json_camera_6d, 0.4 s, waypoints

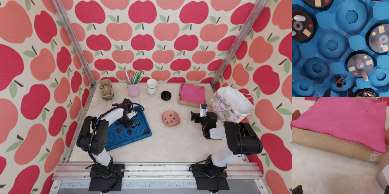R 402 118 956, 2 -43 90, 100 -4 -4, 93. L -134 207 910, 7 56 83, 81 45 -37, 19. Camera 875, 0 -63 -78
{"right": {"position": [0.402, 0.118, 0.956], "rotation": [-0.050, -0.902, -0.428, 0.999, -0.037, -0.039], "gripper": 0.093}, "left": {"position": [-0.134, 0.207, 0.910], "rotation": [0.582, -0.697, 0.418, 0.810, 0.452, -0.375], "gripper": 0.019}}

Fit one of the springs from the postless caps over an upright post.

{"right": {"position": [0.402, 0.118, 0.956], "rotation": [-0.050, -0.902, -0.429, 0.999, -0.037, -0.039], "gripper": 0.093}, "left": {"position": [-0.133, 0.215, 0.923], "rotation": [0.583, -0.699, 0.414, 0.810, 0.455, -0.371], "gripper": 0.019}}
